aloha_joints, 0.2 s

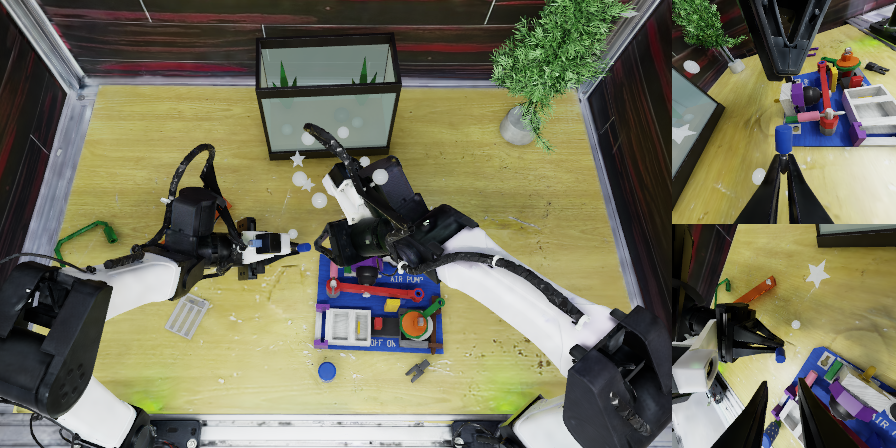R joints 37 94 68 -26 -22 20, 297 -1 147, 22 62 -75, 46 -74 -48, 31. L joints -18 101 39 19 53 55, 310 64 82, 18 -90 -40, -95 -5 -29, 6. Camera 4 -5 857, 42 -1 -91, 0 -100 1
[-0.316, 1.761, 0.689, 0.331, 0.931, 0.962, 0.07, 0.646, 1.643, 1.179, -0.461, -0.378, 0.355, 0.35]

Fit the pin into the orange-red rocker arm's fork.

[-0.324, 1.775, 0.716, 0.342, 0.950, 0.969, 0.00, 0.646, 1.643, 1.179, -0.461, -0.378, 0.355, 0.35]
